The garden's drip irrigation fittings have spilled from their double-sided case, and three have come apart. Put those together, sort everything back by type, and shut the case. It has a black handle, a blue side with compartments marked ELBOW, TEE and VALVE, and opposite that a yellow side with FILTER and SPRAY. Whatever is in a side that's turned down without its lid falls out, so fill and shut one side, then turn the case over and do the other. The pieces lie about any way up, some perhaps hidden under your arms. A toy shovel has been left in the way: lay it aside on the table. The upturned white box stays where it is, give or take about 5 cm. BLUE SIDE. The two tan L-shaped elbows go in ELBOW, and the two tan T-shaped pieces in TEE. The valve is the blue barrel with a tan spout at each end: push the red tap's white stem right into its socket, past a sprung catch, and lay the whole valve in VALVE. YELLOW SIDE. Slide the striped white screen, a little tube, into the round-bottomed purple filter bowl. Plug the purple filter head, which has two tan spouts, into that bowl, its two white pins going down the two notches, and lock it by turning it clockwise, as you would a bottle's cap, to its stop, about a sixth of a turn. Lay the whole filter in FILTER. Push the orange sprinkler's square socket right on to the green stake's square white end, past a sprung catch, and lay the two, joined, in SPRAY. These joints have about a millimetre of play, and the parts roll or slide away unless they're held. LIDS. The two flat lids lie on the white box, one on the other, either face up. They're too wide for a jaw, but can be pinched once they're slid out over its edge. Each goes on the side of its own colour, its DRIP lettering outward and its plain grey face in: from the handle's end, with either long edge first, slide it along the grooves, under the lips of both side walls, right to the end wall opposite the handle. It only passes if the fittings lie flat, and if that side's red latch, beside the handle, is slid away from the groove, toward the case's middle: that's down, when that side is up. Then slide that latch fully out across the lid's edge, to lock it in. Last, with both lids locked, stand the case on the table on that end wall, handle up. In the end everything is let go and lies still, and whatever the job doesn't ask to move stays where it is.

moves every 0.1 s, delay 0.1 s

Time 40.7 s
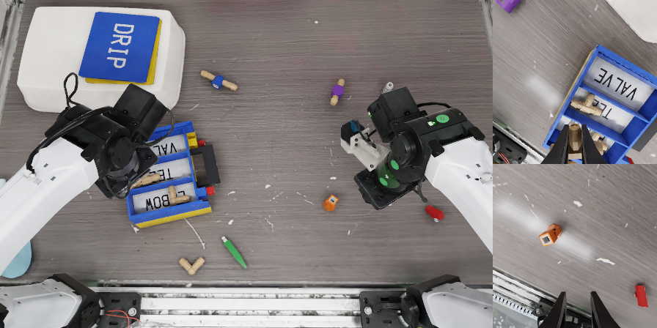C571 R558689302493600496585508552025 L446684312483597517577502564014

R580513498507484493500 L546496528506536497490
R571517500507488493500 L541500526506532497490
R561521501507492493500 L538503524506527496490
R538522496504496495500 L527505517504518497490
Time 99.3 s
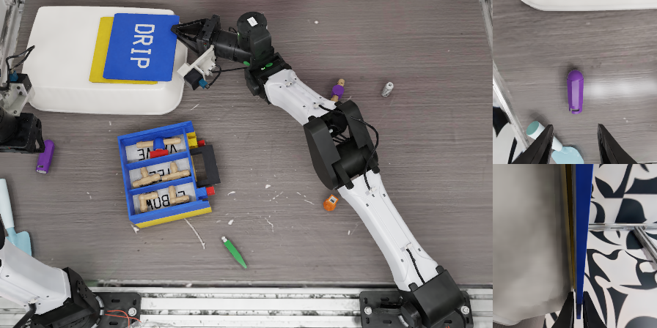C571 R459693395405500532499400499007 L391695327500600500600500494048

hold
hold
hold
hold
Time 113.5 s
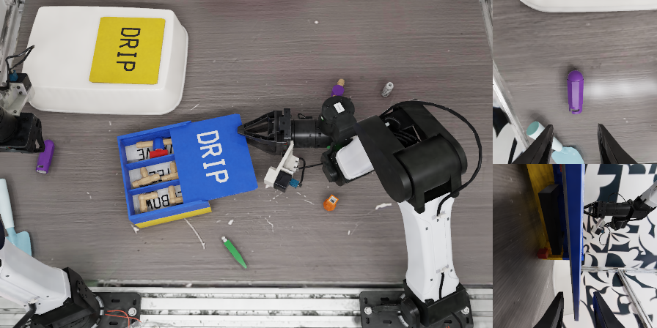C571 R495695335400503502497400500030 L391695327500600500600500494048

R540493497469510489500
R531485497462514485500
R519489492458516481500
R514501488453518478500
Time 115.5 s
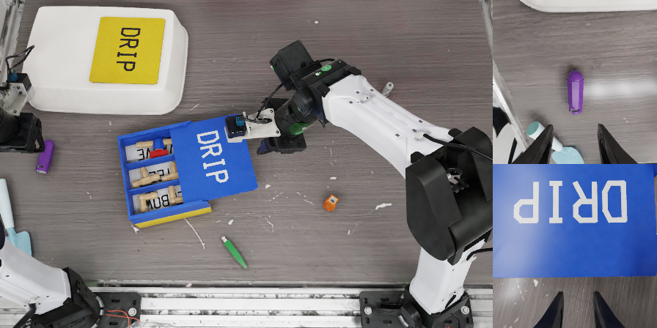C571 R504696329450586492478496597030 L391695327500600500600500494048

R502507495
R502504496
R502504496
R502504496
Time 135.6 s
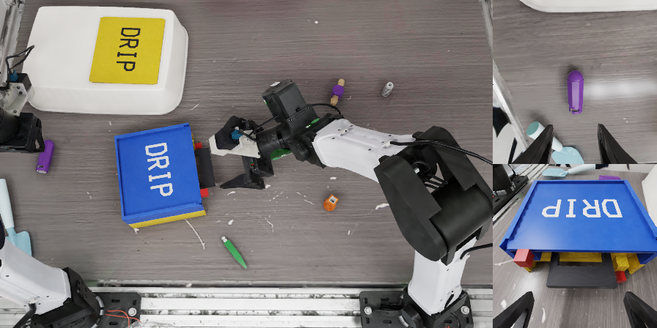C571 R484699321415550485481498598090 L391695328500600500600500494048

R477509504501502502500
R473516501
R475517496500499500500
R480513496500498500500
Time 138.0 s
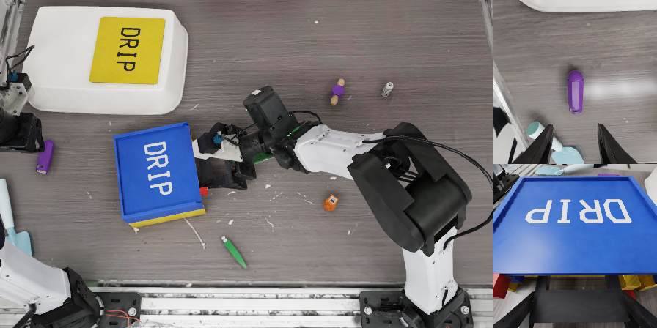C571 R476703321414549486482497598080 L391695328500600500600500494048

R510509494496502488490
R514509492496502480490
R517500489496502472490
R519491486496502465490
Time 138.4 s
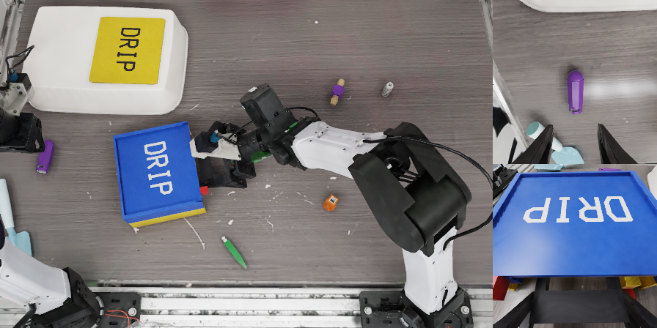C571 R476704321418555485482498598080 L391695328500600500600500494048

R516476484498503463490
R515464484499503462490
R509452482497504467490
R503443481493505472490
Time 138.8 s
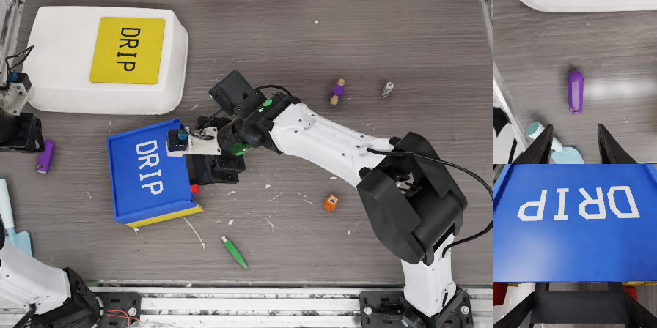C571 R474695320438578488482501598080 L391695328500600500600500494048

R497436483481514486490
R492431485472523498490
R497434485465531502490
R497435486460534504490
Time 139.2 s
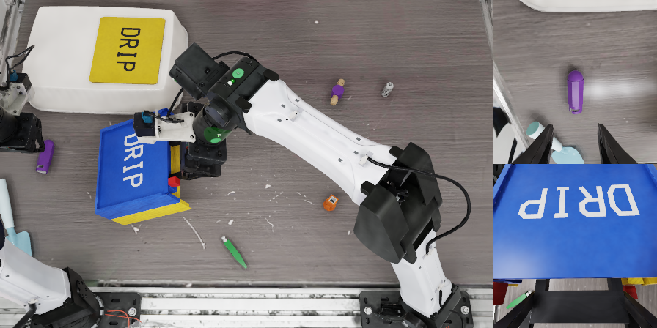C571 R471678317452586486497514599080 L391695328500600500600500494048

R495440489459535505490
R495444490458534505490
R495450489457533505490
R494452489457531505490
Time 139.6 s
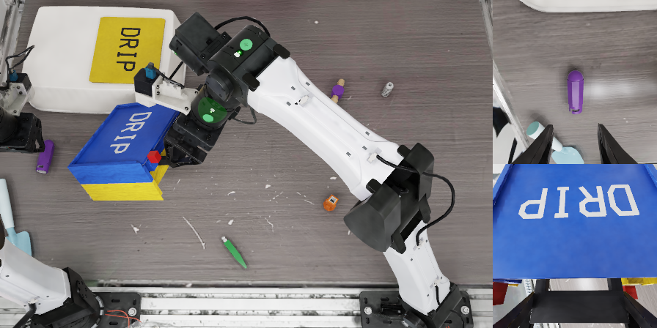C571 R471665317447582477533544583080 L391695328500600500600500494048

R493454489458530505490
R492455491458529505490
R492457492458528505490
R492459493458527505490
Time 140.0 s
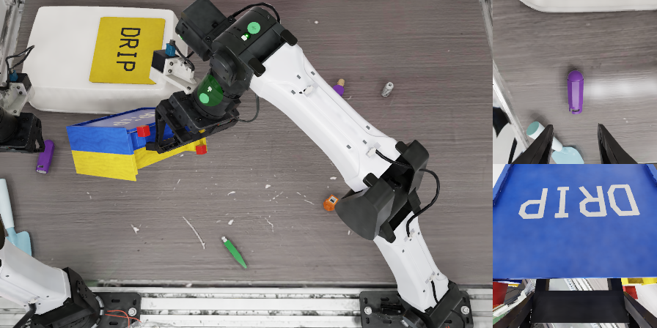C571 R471659316441574468558566547080 L391695328500600500600500494048

R492463494458525505490
R492465495458524504490
R492470495458523504490
R492475495457522503490
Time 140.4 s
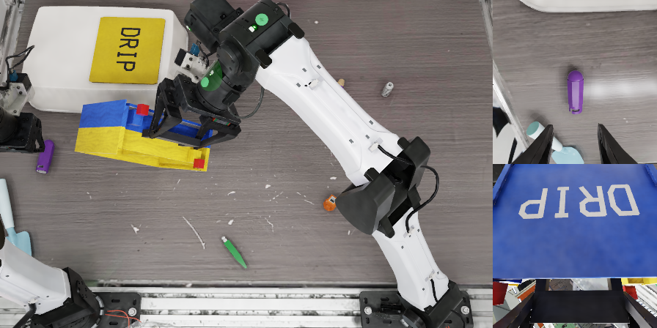C571 R470656315435565460571571500080 L391695328500600500600500494048

R493479495457521502490
R495470495460520504490
R495464496461519506490
R496461495462518506490
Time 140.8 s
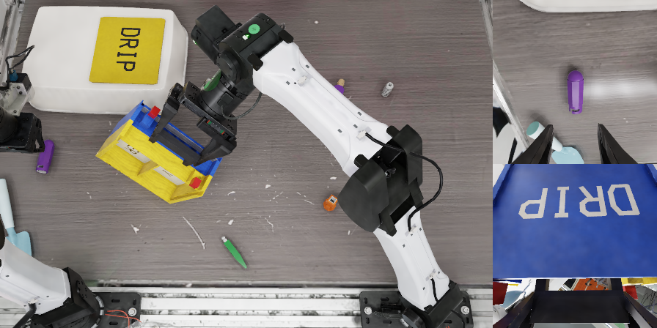C571 R469665315433556451574549454080 L391695328500600500600500494048

R497464495462517506490
R499472493461515504490
R501483491464512504490
R502493491467509502490
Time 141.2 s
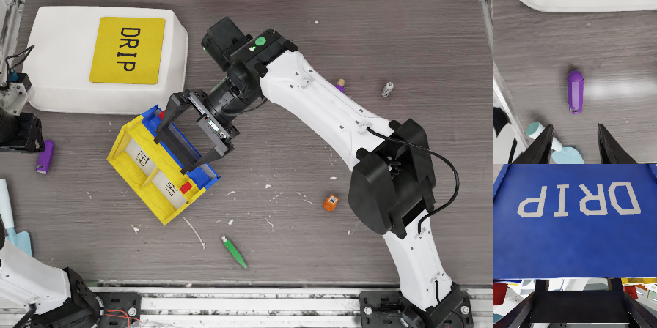C571 R468668316425543449564524427080 L391695328500600500600500494048

R505497489475505502490
R506500489482502501490
R506496488489500502490
R505494488493499502490
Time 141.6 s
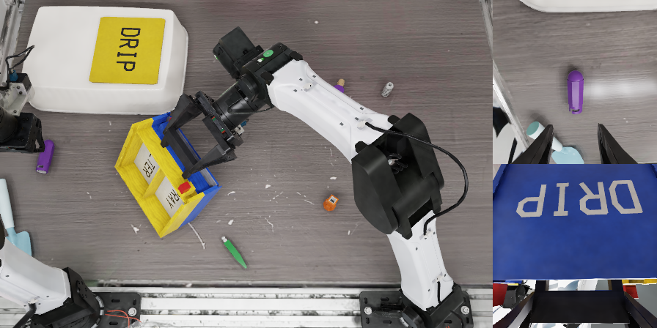C571 R469671316421532448557506418080 L391695328500600500600500494048

R504492488495498502490
R504492489496498502490
R504491489497498502490
R504491489497498502490
R504491490497498502490
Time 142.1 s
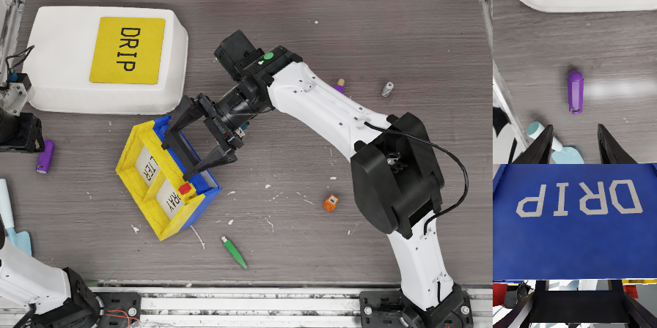C571 R470672316421531447557504418080 L391695328500600500600500494048

R503491492
R501490494
R500489497
R499489500501500503490
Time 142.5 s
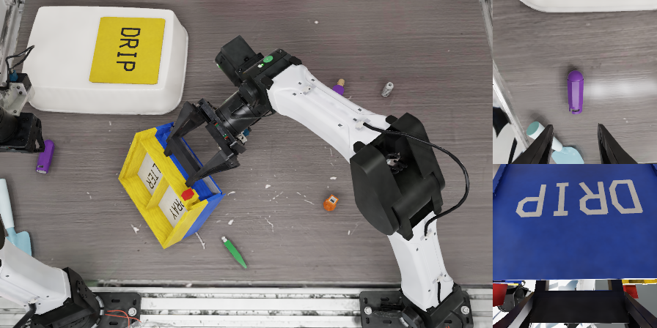C571 R470673313422530444558500419080 L391695328500600500600500494048

R499488502502500503490
R500488503502501504490
R500490504502501503490
R499492504501501503490
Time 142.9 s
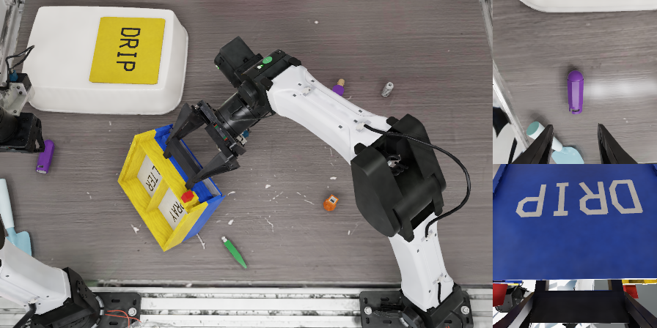C571 R470671312423530444559500419080 L391695328500600500600500494048

R499496503
R498499503
R499499502
hold
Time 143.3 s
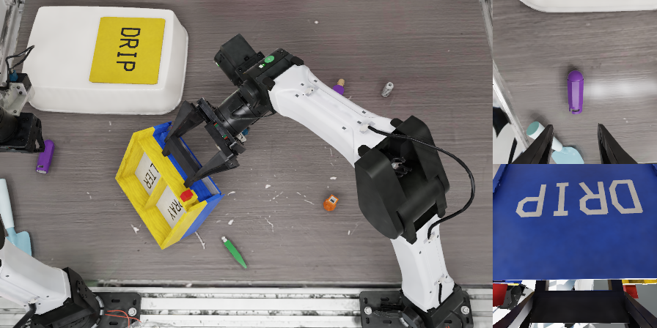C571 R470670312422530445558502419080 L391695328500600500600500494048

hold
hold
R495491504496499510504
R491481508492499519500
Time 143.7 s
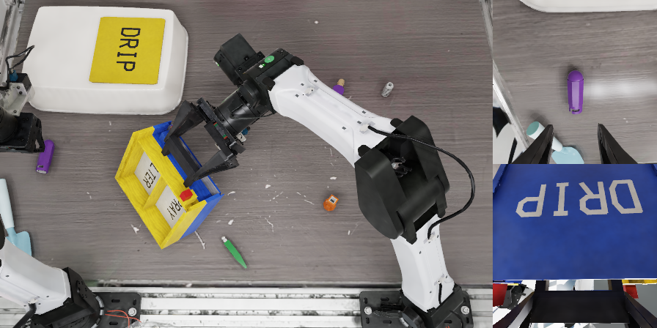C571 R470670313422529445558502419080 L391695328500600500600500494048

R496491505492498522500
R503503501494498520500
R511520497495500507500
R516530494496501497500
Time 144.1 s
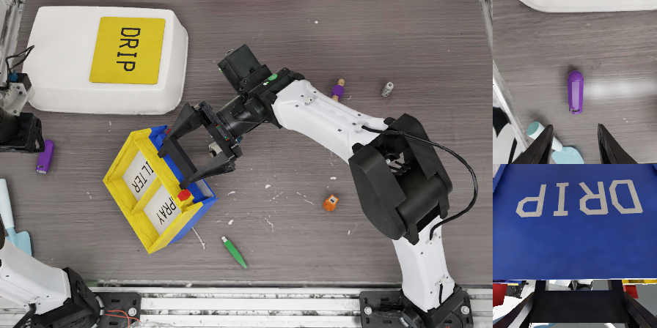C571 R469673312419513443558502418080 L391695328500600500600500494048

R524528498503498489500
R530531503511496482500
R535542516516497471500
R543557523518499463500
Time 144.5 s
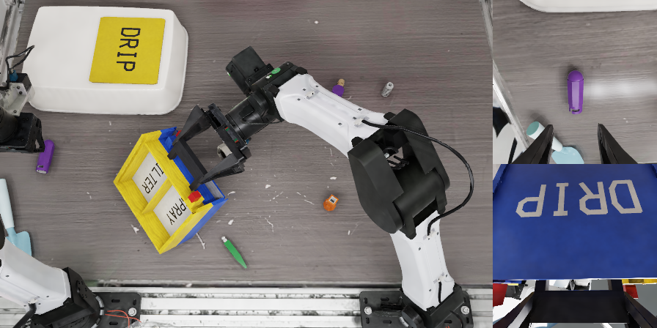C571 R473674313420518443558503419080 L391695328500600500600500494048

R546572529522501456500
R547582535526502453500
R546587535528502452500
R546590536531502450500
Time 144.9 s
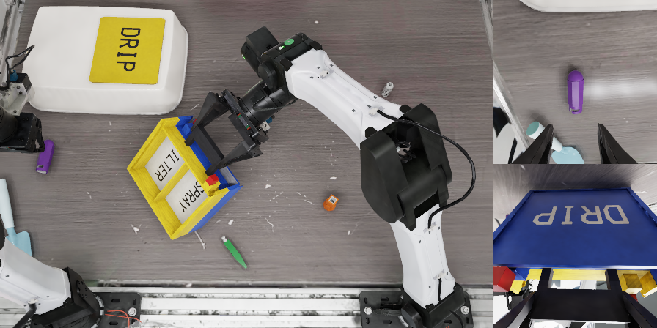C571 R481678321424542451555502416080 L391695328500600500600500494048

R542591533532500451500
R538589532533499453500
R531582526529497459500
R524572519524496466500
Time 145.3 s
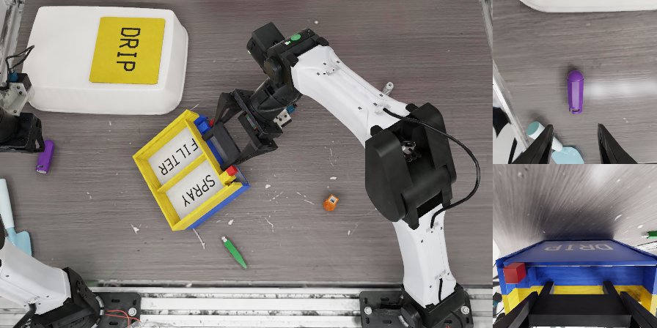C571 R489689327438569462552500414080 L391695328500600500600500494048

R519558511517496473500
R515551507513496478500
R515545507511496481500
R515541506509497483500
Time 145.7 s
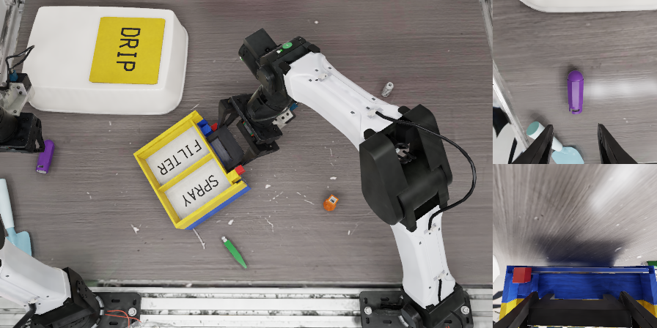C571 R490696328447579469553502415080 L391695328500600500600500494048

R515540506508497483500
R515539506508497484500
R514538506507497484500
R514538505507497484500
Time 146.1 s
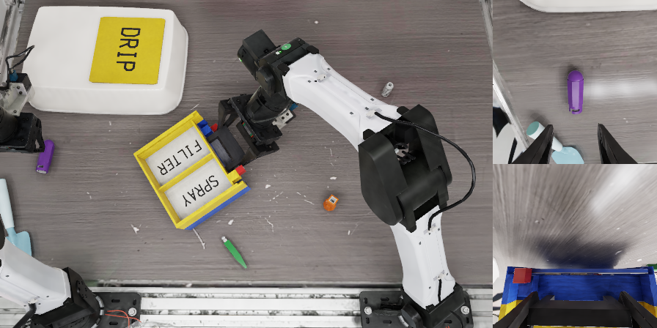C571 R490697328448580470553503415080 L391695328500600500600500494048

R514536505507498485500
R514532505506498486500
R514523505505499488500
R514513506504499490500
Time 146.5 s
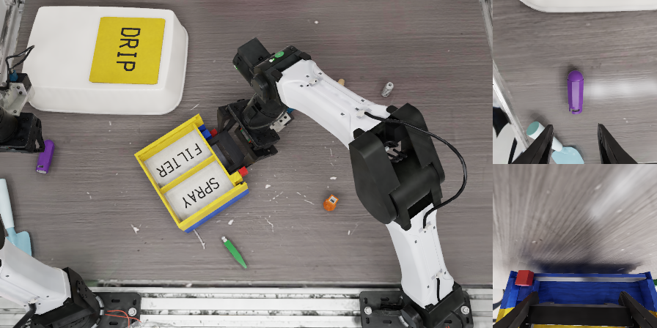C571 R490703329453583471555502416080 L391695328500600500600500494048

R513508504504499491500
R513506504503500492500
R512505503503500492500
R512504503502500494500
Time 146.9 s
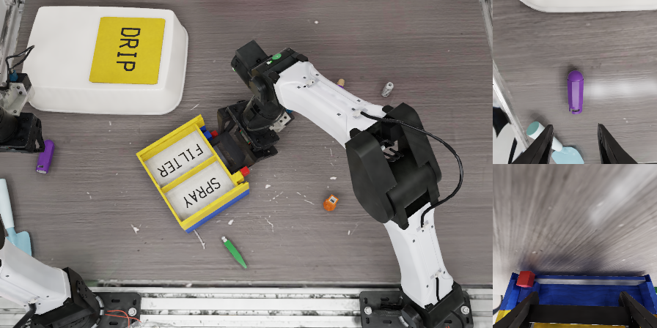C571 R491705329455585473555502417080 L391695328500600500600500494048

R510502503501500495500
R508500502500500497500
R505499501
R504500500
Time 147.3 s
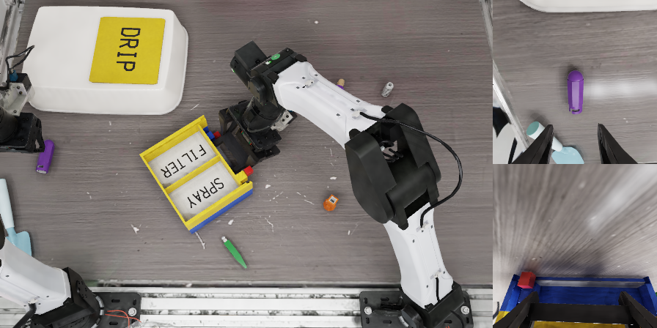C571 R492706329460588474556502417080 L391695328500600500600500494048

hold
hold
hold
R501500498499500499514 L502492495498500499500
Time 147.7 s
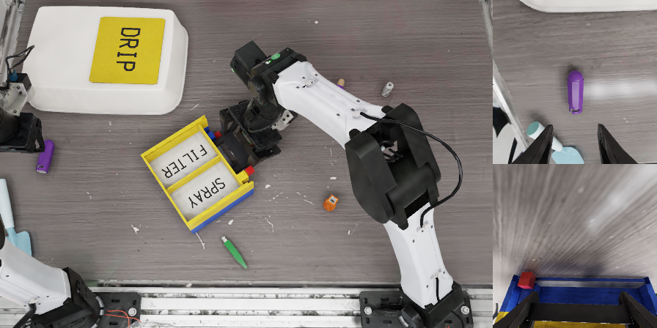C571 R493706329460588474557501418080 L391695328500600500600500494048

R502500497499499499510 L504483491496499498500
R506492496497500499506 L501476498499499500500
R505482496495500501500 L498471508503499502500
R512467503499500501500 L496492513506499503500
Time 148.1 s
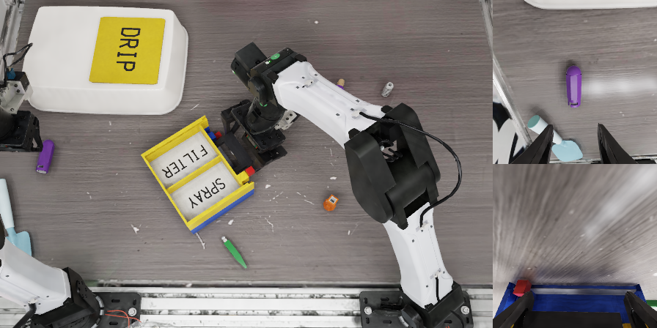C571 R496707329466591474559499420091 L392691327501600499600499494048

R516454513504498502500 L495513515506499503500
R533453527518495500500 L497528507503499502500
R548451538532491498500 L499534503501499501500
R562458540537490494500 L500529500500499500500
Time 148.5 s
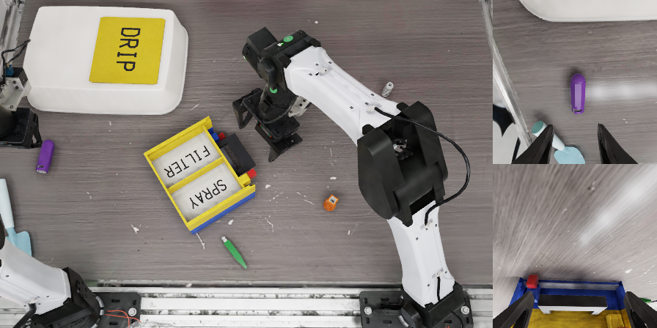C571 R506701334474594479564500423090 L391694329499600502600501495048

R566464542539489491500 L501524499499499500500
R565474546536490488500 L501515500499499500500
R565482546534490486500 L501509500498499499500
R566483548531492484500 L500507500
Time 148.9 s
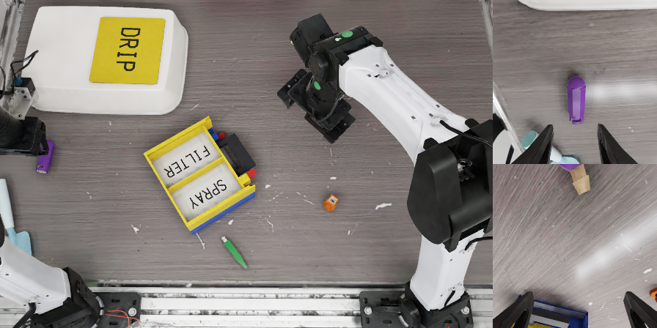C571 R531694342492600505573509432090 L391699328500600501600500495048

R567480549531493482500 L501506500
R565475553530494480500 L501504500
R564474553530495478500 L501503501
R553482550526498482500 L500503501
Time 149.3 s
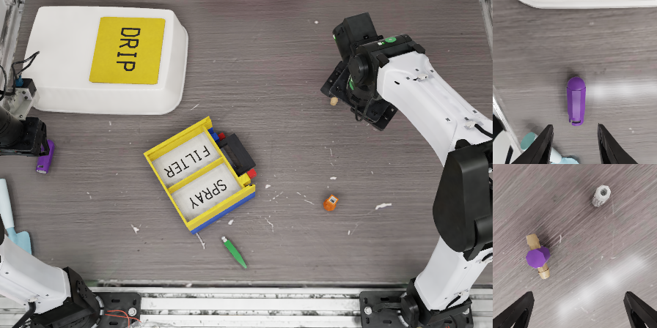C571 R556695351516596523580501440090 L391700328500600501600500495048

R544489547523500485500 L500503501
R523497536517501494500
R508507526511502501500
R497509518508502505500
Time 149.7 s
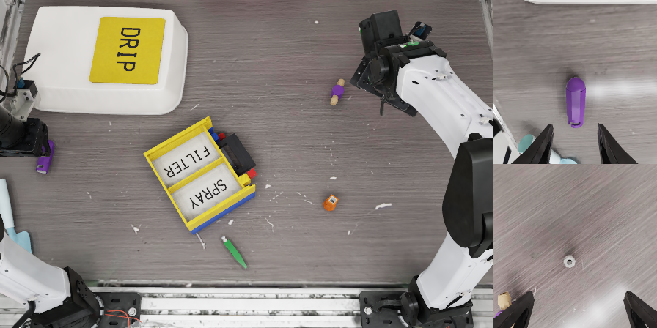C571 R572695359534587534581491441090 L391701328501600499600499495048

R493506514507502507500
R492498514509502508500
R492494515510502508500
R491494514509502508500
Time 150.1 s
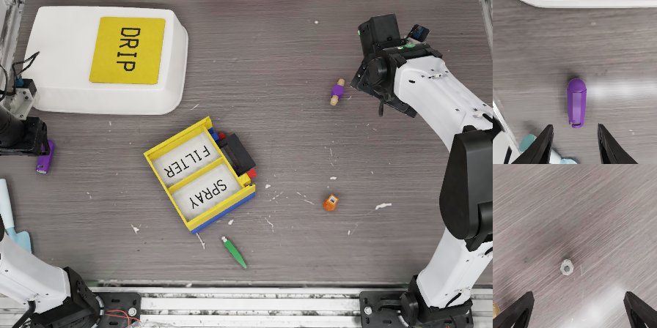C571 R573698359536587533581489442090 L391701328500600500600500496048

R491495514509502508500
R491495512508502508500
R492495510507502507500
R494495507505501505500
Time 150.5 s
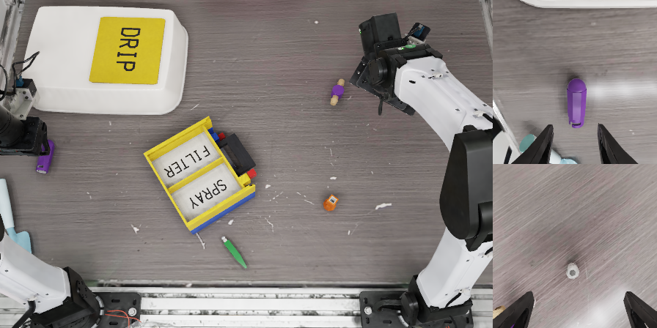C571 R572698361533587536580494441090 L391701328500600500600500496048

R496495505504501503500
R498495502
R499496500
R500496500
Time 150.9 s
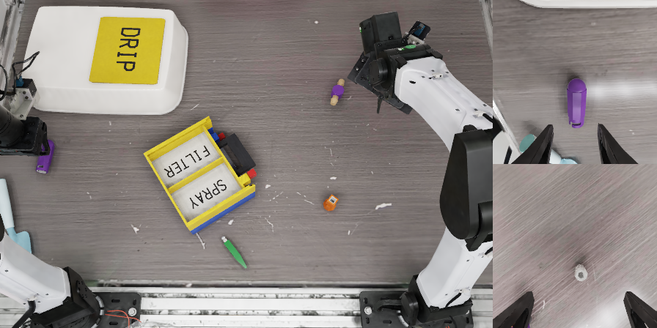C571 R571698363531587539580499440090 L391701328500600500600500496048

R500496500
R500496500
R500497500
hold
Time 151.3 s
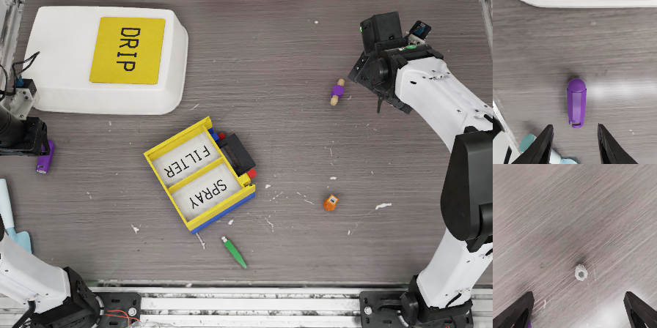C571 R571697363531587539580500439090 L391701328500600500600500496048

hold
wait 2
R505504500500509500494 L499506504502500501500
R509509500501518500494 L498511508504500502500
R510515505501520500487 L498519507504501502500
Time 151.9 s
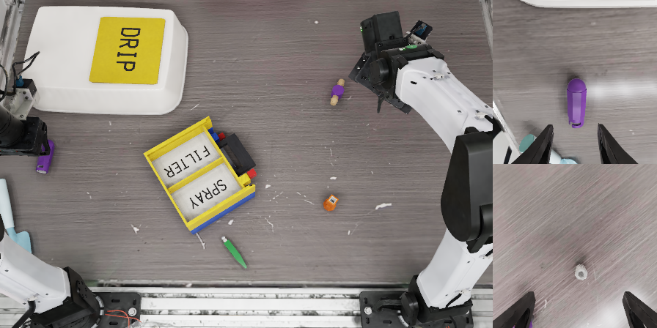C571 R571697363531587539578501437086 L391701329500600500600500496048

R510523511500519499487 L500526504503501501500
R509529511498512499487 L501527500501501500500
R509529508496506498487 L502524500500501500500
R509522504497503498487 L502517499
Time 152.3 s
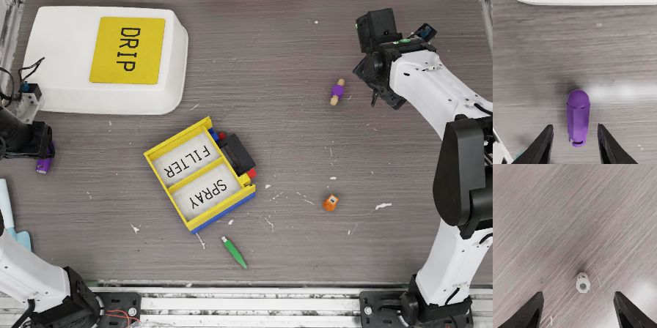C571 R572701365535587536568503426068 L391707329500600501600500495048

R509516504498502498487 L502513497499501500500
R506512505498501498487 L502509497
R505512503498501498487 L502507498
R504512503498501498489 L501506498
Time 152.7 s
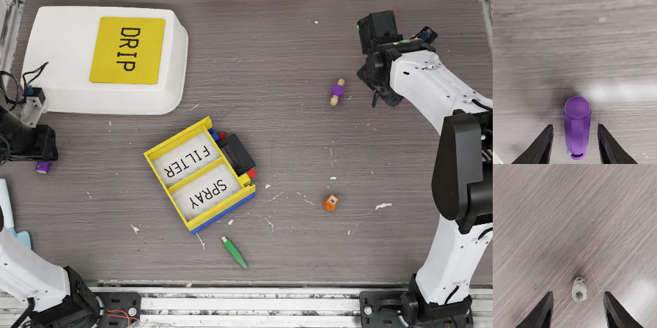C571 R573703366536587534567502425048 L391710329500600500600500495048

R504512503498501498494 L501505498
R504512503498501498500 L501505498
R504512503498501498500 L502505498
R504510502 L501504498
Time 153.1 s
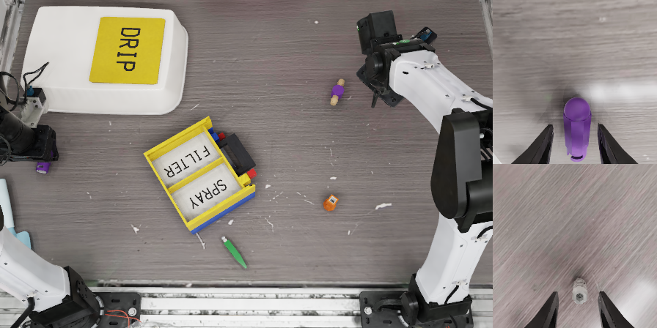C571 R574704366536587534567501425040 L391711328500600500600500495048

R503504502 L501502499
R502499502
R501498502
hold
